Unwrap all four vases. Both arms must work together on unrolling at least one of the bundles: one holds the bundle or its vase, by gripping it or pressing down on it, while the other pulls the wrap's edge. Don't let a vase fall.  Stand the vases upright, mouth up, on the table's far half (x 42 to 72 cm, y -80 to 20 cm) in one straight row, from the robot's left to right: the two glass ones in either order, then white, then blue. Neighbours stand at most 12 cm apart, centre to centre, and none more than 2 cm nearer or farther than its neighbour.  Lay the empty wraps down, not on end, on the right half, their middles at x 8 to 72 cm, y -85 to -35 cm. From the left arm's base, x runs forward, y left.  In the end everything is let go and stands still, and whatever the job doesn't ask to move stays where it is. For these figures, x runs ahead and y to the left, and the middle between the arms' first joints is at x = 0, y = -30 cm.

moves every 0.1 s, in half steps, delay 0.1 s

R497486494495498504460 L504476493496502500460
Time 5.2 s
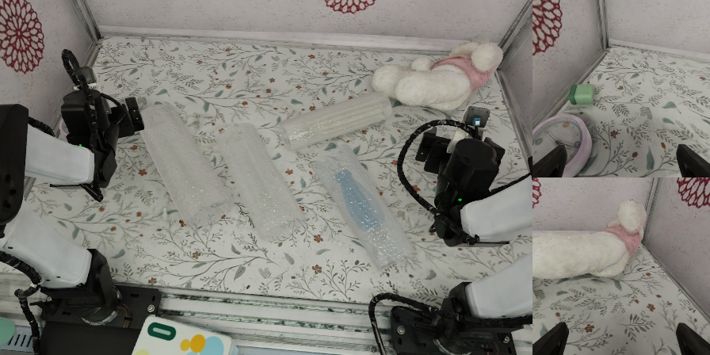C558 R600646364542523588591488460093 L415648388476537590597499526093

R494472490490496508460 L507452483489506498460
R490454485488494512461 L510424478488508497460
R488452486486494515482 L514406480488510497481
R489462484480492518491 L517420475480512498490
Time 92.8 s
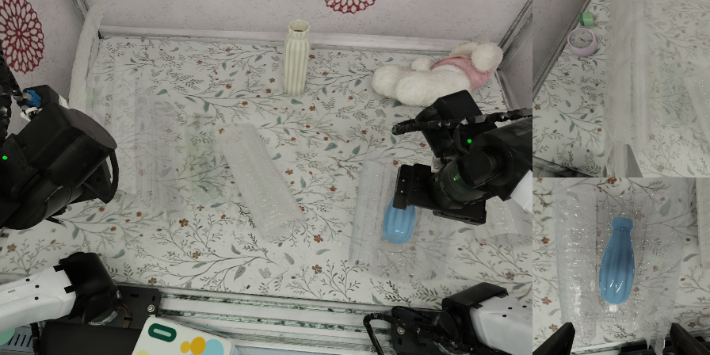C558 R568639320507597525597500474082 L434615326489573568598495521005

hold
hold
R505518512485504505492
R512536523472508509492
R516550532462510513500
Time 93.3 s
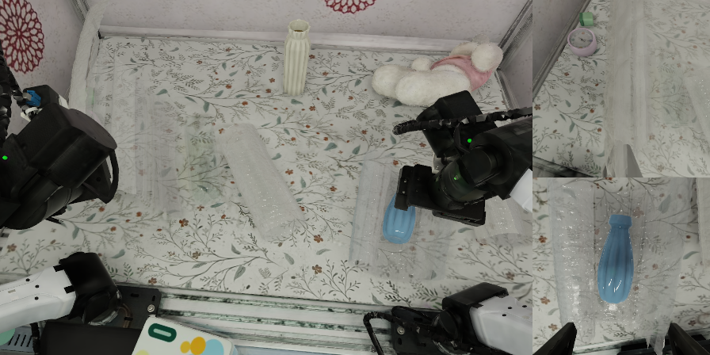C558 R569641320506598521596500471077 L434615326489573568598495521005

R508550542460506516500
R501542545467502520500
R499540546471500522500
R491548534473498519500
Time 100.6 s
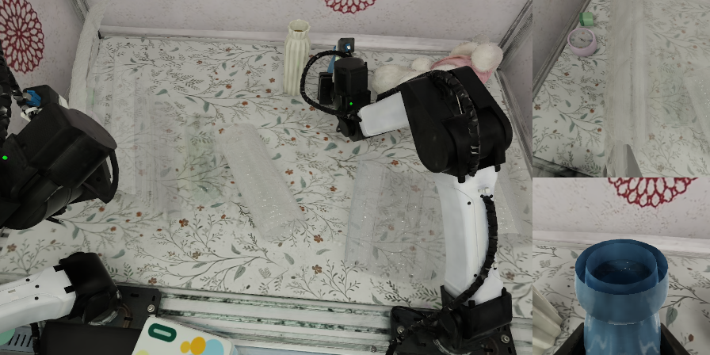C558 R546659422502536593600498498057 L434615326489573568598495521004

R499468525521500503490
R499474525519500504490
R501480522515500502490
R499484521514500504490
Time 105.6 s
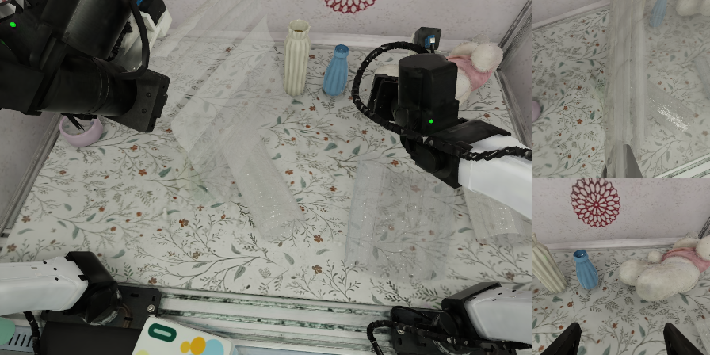C558 R565619372517540590598500481071 L466592339528576559589503455004

R562518446490520501500 L558474509503534490496
R561518448489518503500 L558474509506534490496
R566520444489520503500 L561474506506536490496
R581520434489524503500 L569472508506540490496
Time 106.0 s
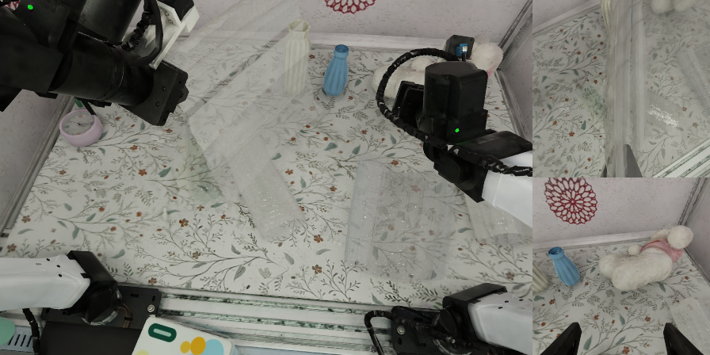C558 R577619364527543586595500470071 L473591340538576552580502440004

R555516446491516504500 L558474509505532491496
R552518447491514504500 L562476509505534491496
R556522445488516505500 L568478507508536491496
R571524435488520505500 L581478508508540491496
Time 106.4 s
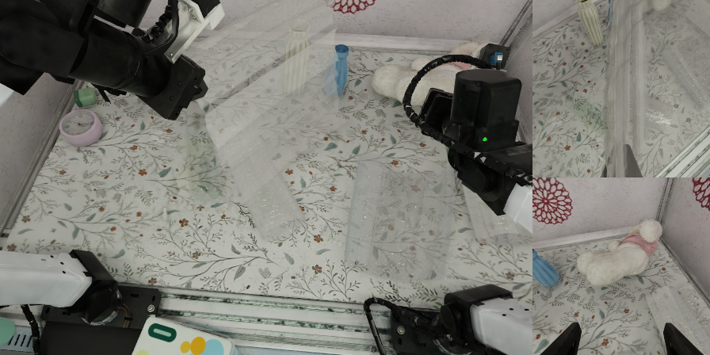C558 R585618358533544583593501462071 L479590341543577547572502431004

R548520450490514506500 L566480506508532491496
R546522450488512505500 L573480506508534491496
R549524448488512505500 L580480503511538490496
R564522438488516505500 L595480505511542490496
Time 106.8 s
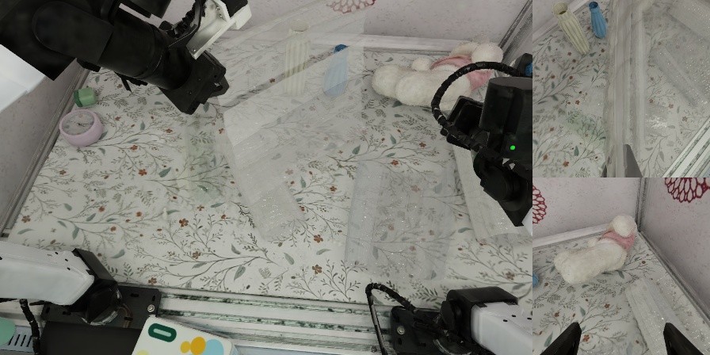C558 R595618352540547579589502453071 L487591343549577542563503422004

R546520450489510503500 L577482504509534489496
R540522452489508503500 L577482504509534489496
R544526449486508504500 L582480502509536489496
R559524440486512504500 L596480503511542490496
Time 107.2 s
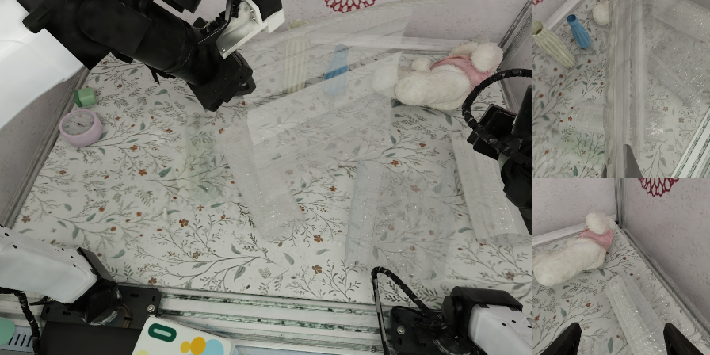C558 R605618345547549574584502445071 L496592344554577535551504414004

R539520453489508503500 L578482502509534489496
R535520456488506505500 L577486499508534491496
R538520455488506505500 L580482498508538491496
R557516443490512506500 L595482500509544489496
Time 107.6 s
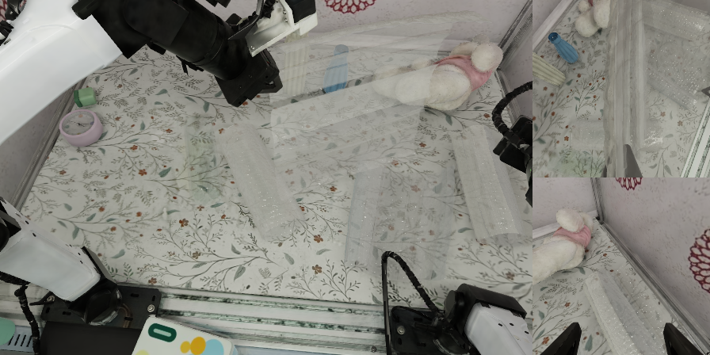C558 R615619337552552567578501438071 L506593345558576529538506408004

R536510459494506503500 L575488498506534490496
R531506463494502503500 L573492494505534491496
R536502463494504503500 L579488493508538491496
R555500451494510503500 L593486497508542491496
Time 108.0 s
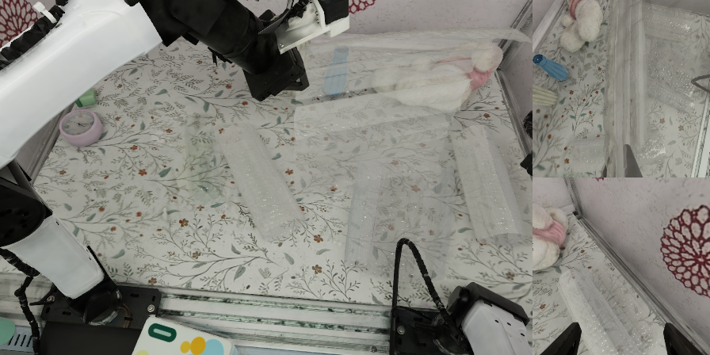C558 R624621329557556560573500431071 L515593347562575522525508403004

R537494469496506502500 L570494492504534493496
R511492490 L568514487505536496496
R490494506500490500500 L570526483509538496496
R488494505500492500500 L563518484509534493496
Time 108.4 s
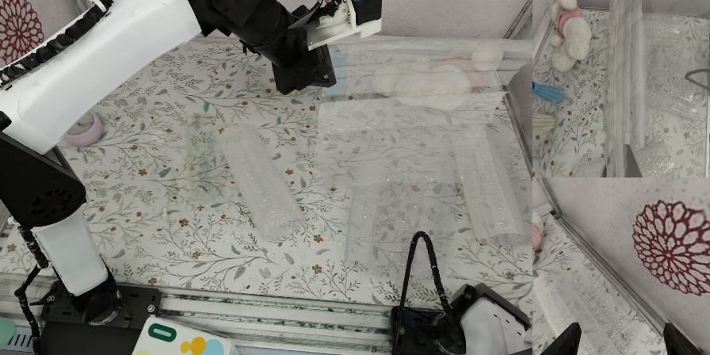C558 R632621324560558554567499426071 L525595348564575516511512401004

R492492502 L555536486514528492496
R493492500 L542550488519522491496
R495492501 L534550485519518491496
R496492500 L527542486526512487496
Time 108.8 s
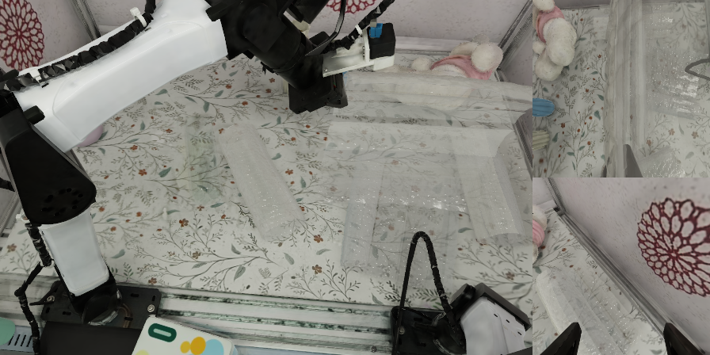C558 R631622324559559556569499428071 L530607347563577511500515401004

R498494499 L526530492532510482496
L520528493535508481496
L525530496536506479496
L529534498538506478496
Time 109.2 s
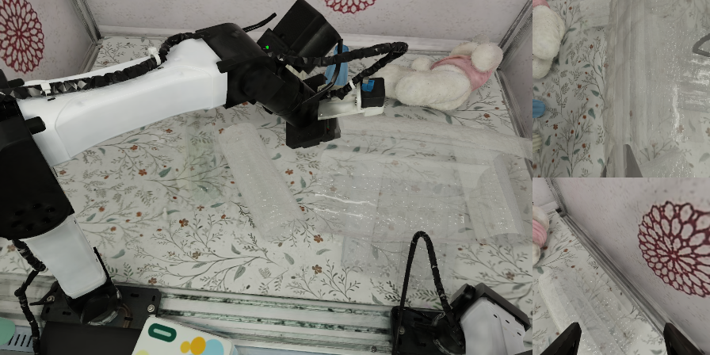C558 R631621324559558556570499428071 L530620344562577516496524403004

L527540497538506478496
L528512503531504479496
L530506501536504479496
L532508498541504478496
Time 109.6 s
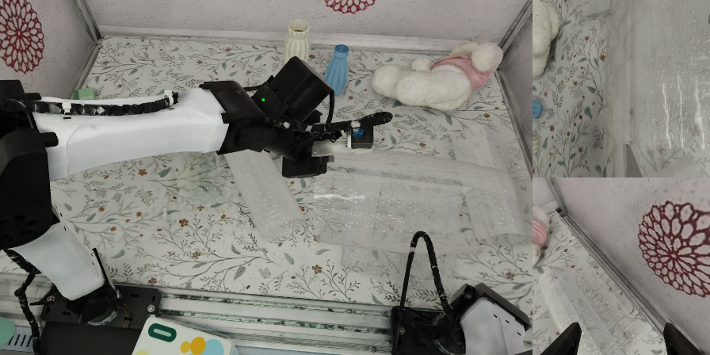C558 R631621324559558556570499428071 L529634342562574524494535407004

L525518489540506479496
L523526485542506483496
L525514489544504480496
L523508488543504482496
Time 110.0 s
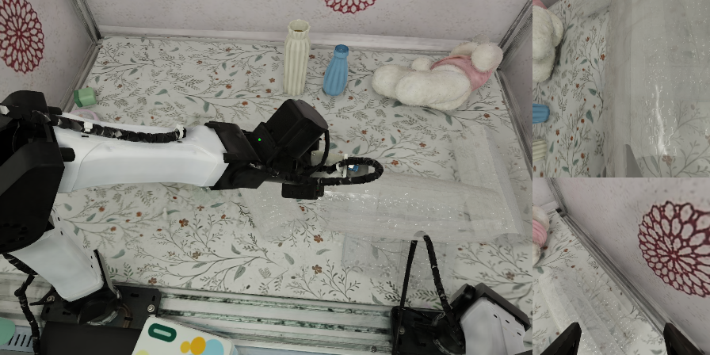C558 R631621324559558556570499428071 L530643339564569534492550414004

L525492494535504481496
L525486501530502481496
L522494499525502485496
L517504494522502487496
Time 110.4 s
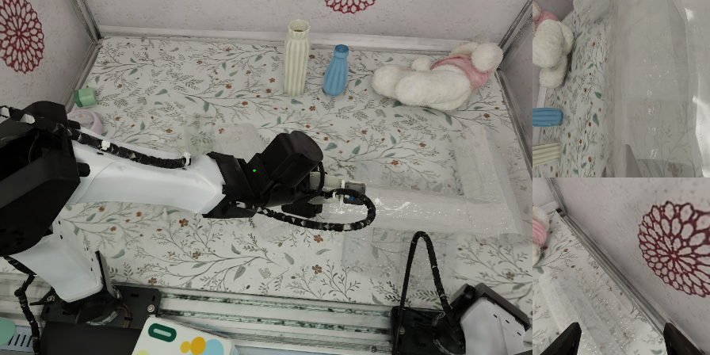C558 R631621324559558556570499428071 L530646337567559544494565424004

L517510491519502491496
L514512492516502493496
L511518490515502495496
L506524490513504498496
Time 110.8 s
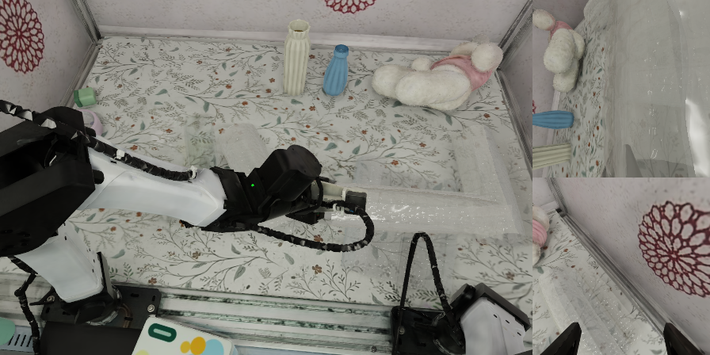C558 R631621324559558556570499428071 L532647337569553549496571429004

L504528489512504500496
L503530488508504502496
L500530488504504505496
L497530489501504505496
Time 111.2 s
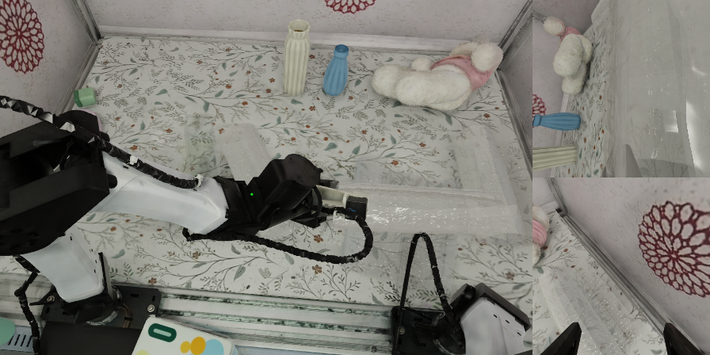C558 R631621324559558556570499428071 L533647337571547552499575433004

L497530489500504507496
L497530489500504507496
L497530489498504508496
L494530490498504508496
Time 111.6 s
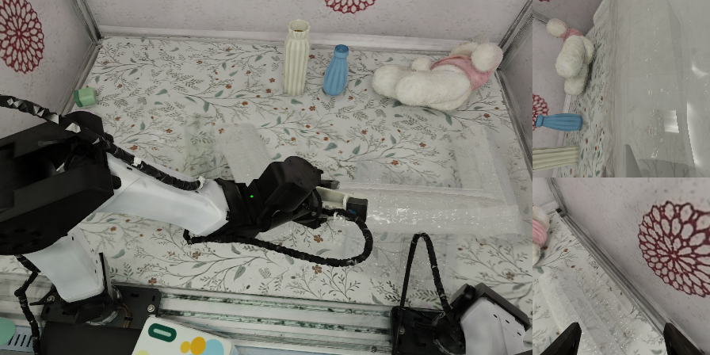C558 R631621324559558556570499428071 L533647337572546553500576435004

L493528489497504510496
L493528489497504510496
L492528490497504510496
L492526493497502510496
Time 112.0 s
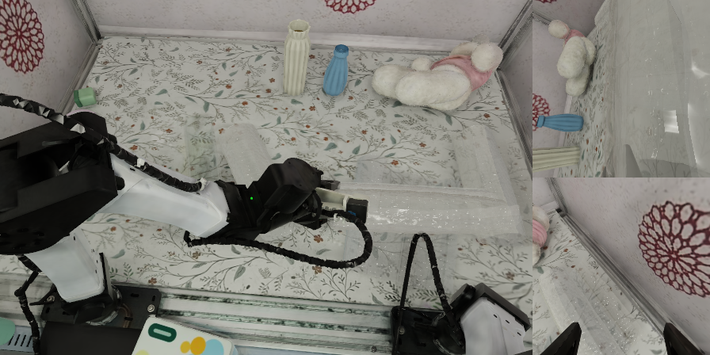C558 R631621324559558556570499428071 L534647337572545553501576435004

L492526493496502511496
L492526493496502511496
L492526493496502511496
R500500500500500500464 L492526493496502511540
